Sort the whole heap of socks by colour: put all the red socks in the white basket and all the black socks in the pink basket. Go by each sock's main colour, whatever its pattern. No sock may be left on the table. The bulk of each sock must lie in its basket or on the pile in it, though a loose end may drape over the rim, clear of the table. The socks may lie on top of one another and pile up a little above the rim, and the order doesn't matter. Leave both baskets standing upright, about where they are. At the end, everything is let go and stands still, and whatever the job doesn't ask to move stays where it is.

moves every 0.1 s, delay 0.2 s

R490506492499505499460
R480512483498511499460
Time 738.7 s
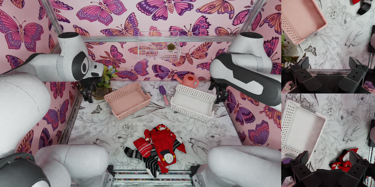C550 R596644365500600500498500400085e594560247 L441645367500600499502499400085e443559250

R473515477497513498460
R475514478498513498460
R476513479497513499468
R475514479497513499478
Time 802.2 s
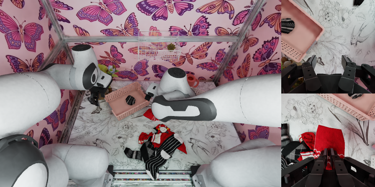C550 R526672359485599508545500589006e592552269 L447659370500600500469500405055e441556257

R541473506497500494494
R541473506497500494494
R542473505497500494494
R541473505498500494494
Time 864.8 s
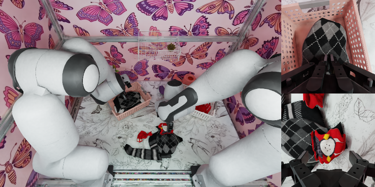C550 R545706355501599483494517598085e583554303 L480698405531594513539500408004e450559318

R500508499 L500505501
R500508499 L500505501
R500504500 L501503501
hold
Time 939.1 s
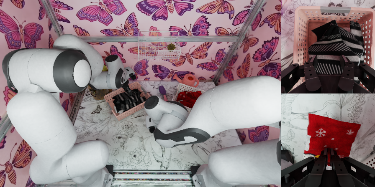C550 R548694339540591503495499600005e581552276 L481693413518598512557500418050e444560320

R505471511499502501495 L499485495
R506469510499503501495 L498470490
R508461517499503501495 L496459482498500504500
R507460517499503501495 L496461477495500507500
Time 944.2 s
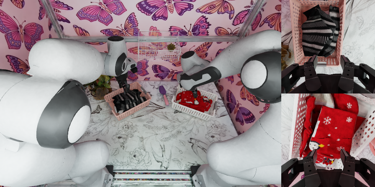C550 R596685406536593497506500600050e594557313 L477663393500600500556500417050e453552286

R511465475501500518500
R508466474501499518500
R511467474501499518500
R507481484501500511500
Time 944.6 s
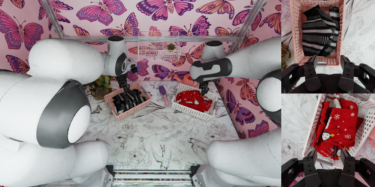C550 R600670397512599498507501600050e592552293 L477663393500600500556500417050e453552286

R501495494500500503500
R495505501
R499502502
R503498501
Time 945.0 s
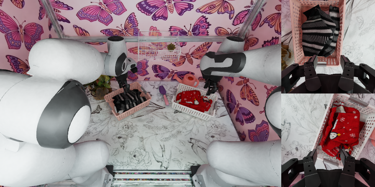C550 R602663391499600499506501600050e591551283 L477663393500600500556500417050e453552286

R502498500
hold
hold
hold
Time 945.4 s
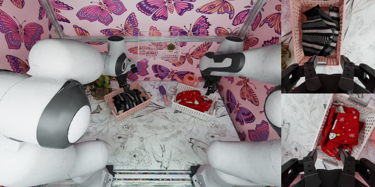C550 R603663392499600499506501600050e591551284 L477663393500600500556500417050e453552286

hold
hold
hold
hold
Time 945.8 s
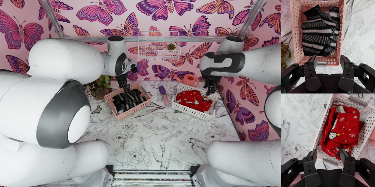C550 R603663392499600499506501600050e591551284 L477663393500600500556500417050e453552286

hold
hold
hold
hold
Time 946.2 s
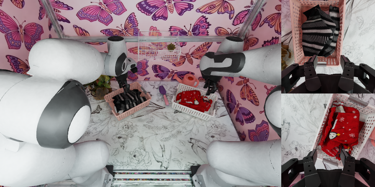C550 R603663392500600499506501600050e591551284 L477663393500600500556500417050e453552286

hold
hold
hold
hold
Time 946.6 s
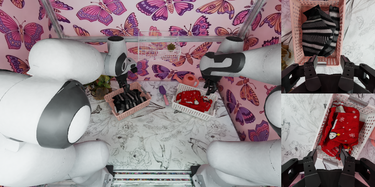C550 R603663392500600499506501600050e591551284 L477663393500600500556500417050e453552286

done
